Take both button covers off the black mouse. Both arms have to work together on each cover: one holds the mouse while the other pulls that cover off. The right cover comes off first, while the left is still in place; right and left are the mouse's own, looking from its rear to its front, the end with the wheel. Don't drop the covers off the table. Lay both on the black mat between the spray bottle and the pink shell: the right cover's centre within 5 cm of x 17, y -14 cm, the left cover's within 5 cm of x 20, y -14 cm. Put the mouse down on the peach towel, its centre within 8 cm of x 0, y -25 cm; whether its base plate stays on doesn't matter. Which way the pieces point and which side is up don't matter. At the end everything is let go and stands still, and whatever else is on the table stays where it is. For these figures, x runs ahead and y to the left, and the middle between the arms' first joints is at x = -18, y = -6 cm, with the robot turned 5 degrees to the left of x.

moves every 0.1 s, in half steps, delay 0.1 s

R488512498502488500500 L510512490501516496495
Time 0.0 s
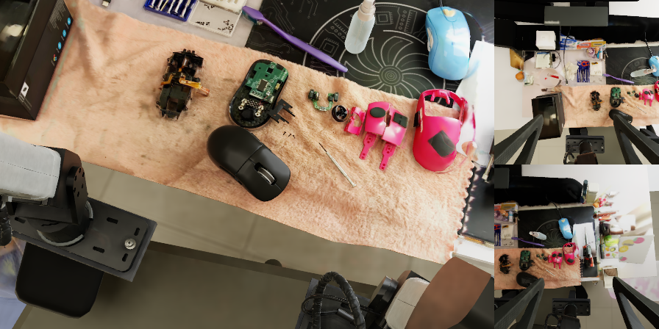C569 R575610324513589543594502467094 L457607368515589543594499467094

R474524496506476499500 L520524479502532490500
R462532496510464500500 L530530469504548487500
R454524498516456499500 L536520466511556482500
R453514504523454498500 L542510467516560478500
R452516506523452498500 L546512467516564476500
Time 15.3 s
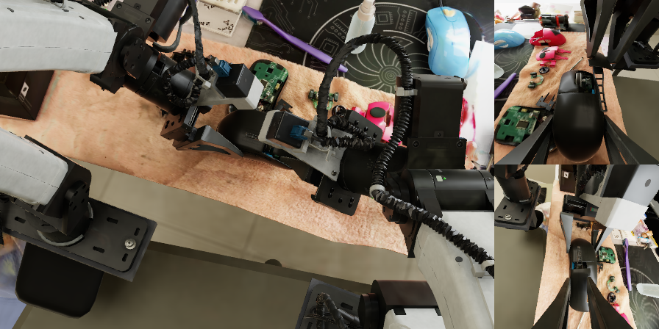C569 R512660315434561543533472590023 L501671325577559474470498405062

R501496504
R503498507
R501498504
R501498504
R501498504
R501500504
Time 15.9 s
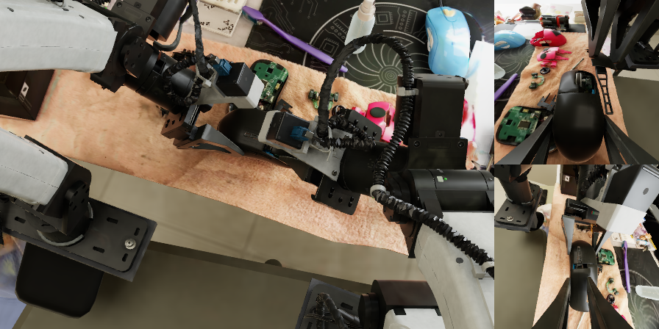C569 R512659315433560544533471590023 L501671325577559475470498405062

hold
hold
hold
hold
hold
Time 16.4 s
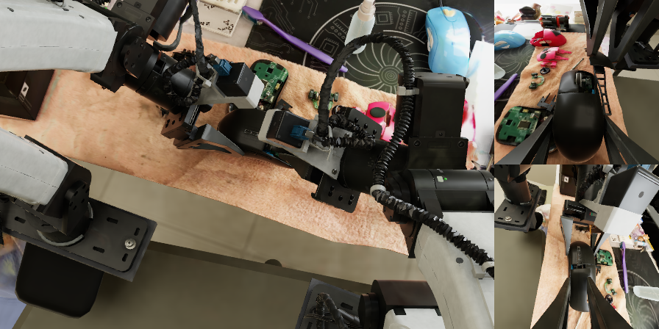C569 R512659315433559544533470590023 L501671325577559474470498405062

R532498505
R559494512496502497500
R569490510
R553506513488494498500
R538520517484492497500
R535526530482494497500
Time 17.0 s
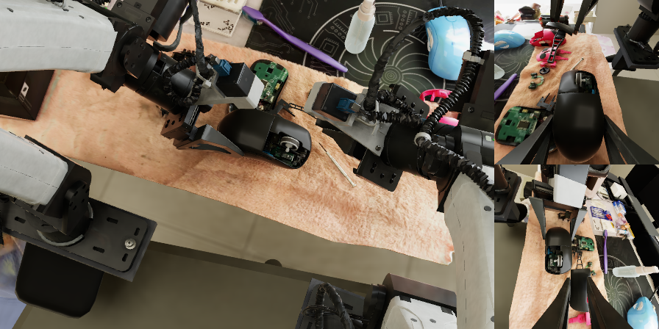C569 R526657323439561551538467586023 L501671325577559474470498405062

R523520518486496498500
R526522527487502496500
R528526537485504493500
R541534556481508491500
R537530545484508489500
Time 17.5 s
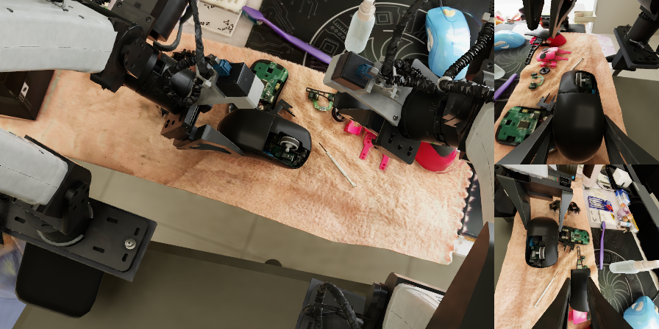C569 R532660331440566546538473589023 L501671325577559474470498405062

R541530546486510487500
R542534550484512489500
R548542561480514488500
R539538545481514491500
R532546536483512493500
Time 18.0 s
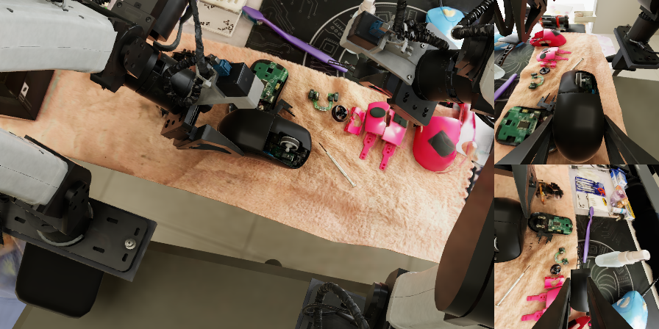C569 R539664344447572545539474588023 L501671325577559474470498405062

R526554527483510495500
R524560526483510495500
R519552519485510495500
R514544515489508496500
R508542510490506498500
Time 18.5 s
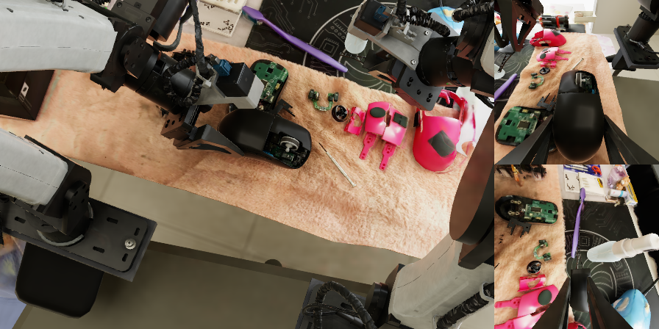C569 R544670351451575544542477588023 L501671325577559474470498405062

R505542507490504500500
R502542502490504500500
R502538500490504500500
R500538500490504500500
R500540498490504500500
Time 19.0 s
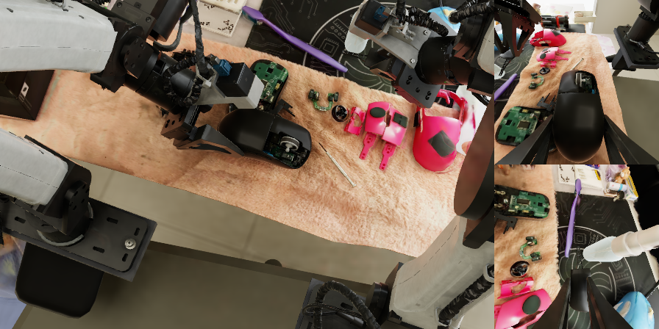C569 R545674354452575545543475587023 L501671325577559474470498405062

R499540496487504502500
R499534492487504502500
R498530489487504502500
R498526487487502502500
R496526487487502502500
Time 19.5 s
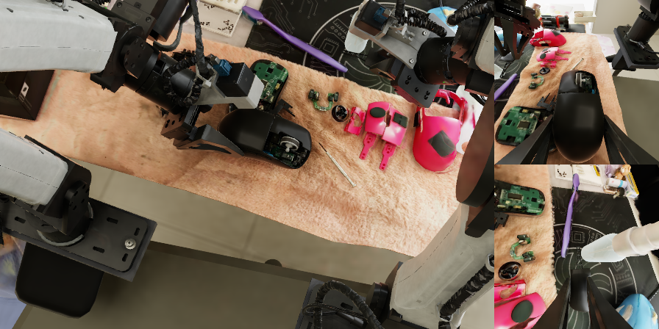C569 R545676355452575546543475587023 L501671325577559474470498405062

R496526487487502502500
R494526487487502502500
R496522487488502500500
R498514489492502501500
R497508491494502501500
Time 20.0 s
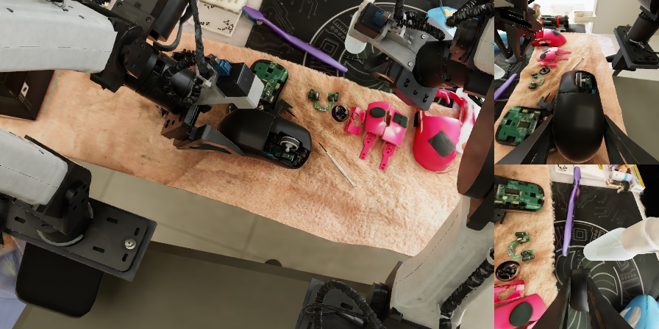C569 R546678354453576544544477587023 L501671325577559474470498405062

R497506491
R497506491
R497504493
R497504495
R497502495
R497502495
R497502495
R497502495
R497502495
R499502496
R499502496
R498502498
hold
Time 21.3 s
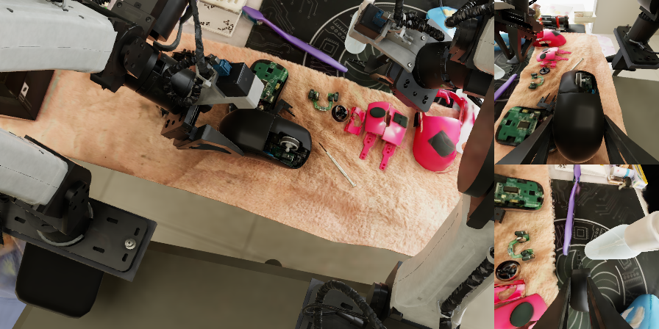C569 R546679354453577543545479587023 L501671325577559474470498405062

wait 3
R498500498500500500514
R498500498500500500509
hold
hold
R507470495
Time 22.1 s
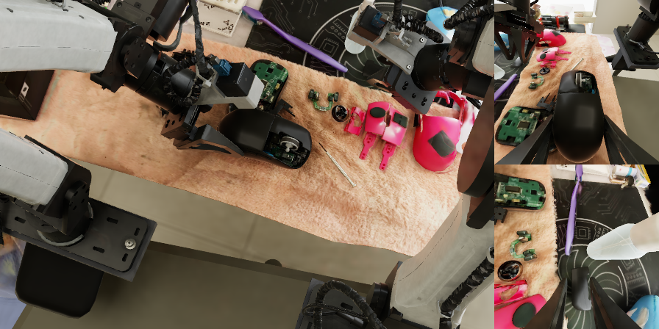C569 R545679353453577542545480587032 L501671325577559474470498405062

R510442488
R510414477500498502500
R509388473503498505500
R491404460499494516506
R465432441493492527506
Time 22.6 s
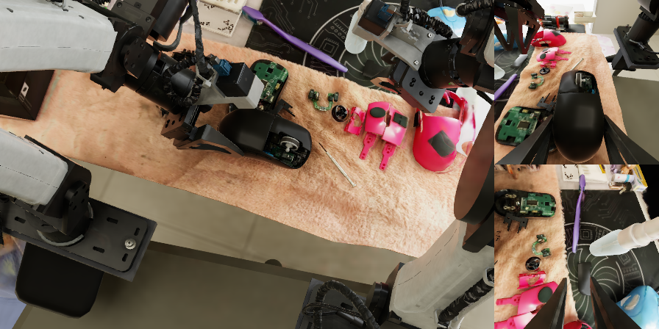C569 R545671349452578539546484588033 L501671325577559474470498405062

R457458444493490531500
R447468440492490535500
R441472433491490539500
R447472442494490535500
R447470442494492537507
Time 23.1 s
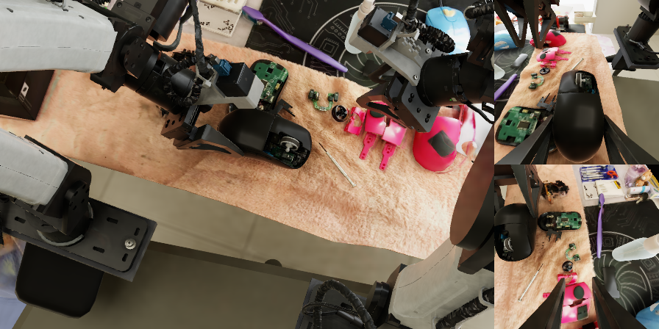C569 R538669338437572529544502590037 L501671325577559474470498405062

R448468448496492536507
R448470446496492536500
R464468463501494529500
R469468470504496525500
R470468475504496523500
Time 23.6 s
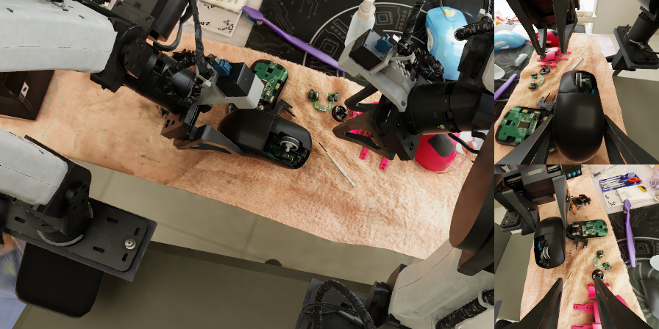C569 R530668329425563521539517591044 L501671325577559474470498405062

R470472473502496523500
R473472477503496521500
R477472480503498519500
R479474480503498517500
R479476480503498517500
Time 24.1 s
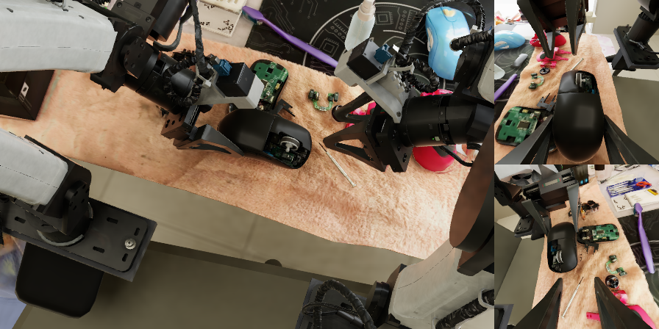C569 R526668324420557518537523590044 L501671325577559474470498405062

R479474482503498517500
R480474484503498517500
R484474489504498513500
R487476492506498511500
R489478494506498511500
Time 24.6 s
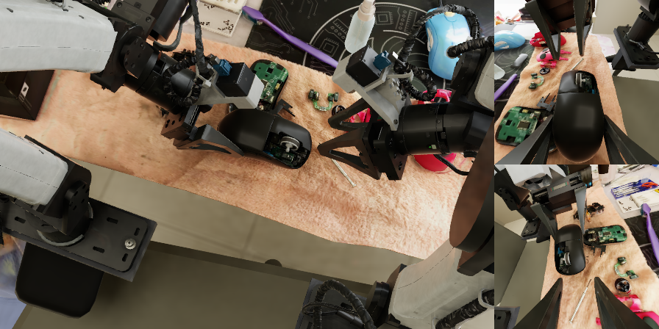C569 R525668322417554517535526590044 L501671325577559474470498405062

R489478494507498509500
R490478496505500509500
R490478496505500509500
R492480497505500507500
R494486497503500505500
